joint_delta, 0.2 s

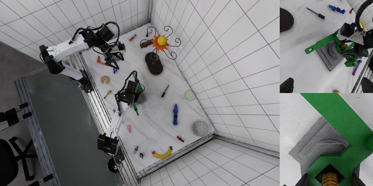R joints 45 112 96 -57 1 6, 311 3 107, 19 18 -97, 63 -77 -2, 60. L joints 6 84 78 -62 49 25, 325 211 240, 32 -72 -61, -59 -66 47, 99. Camera 297 -149 976, 8 16 -98, 89 -45 0

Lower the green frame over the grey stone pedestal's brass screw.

R501506487496501501459
